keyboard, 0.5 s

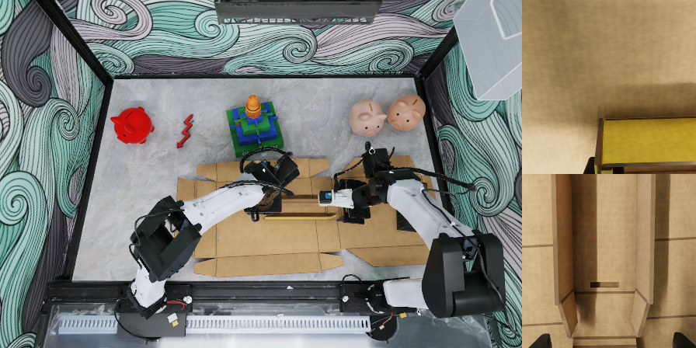R 230 850 216, -36 93 1, 0 -1 100, 78. L 9 860 213, 1 100 -1, 100 -1 0, 8. Camera 893, 0 94 35, 100 0 0

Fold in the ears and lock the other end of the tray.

L> l1 x8
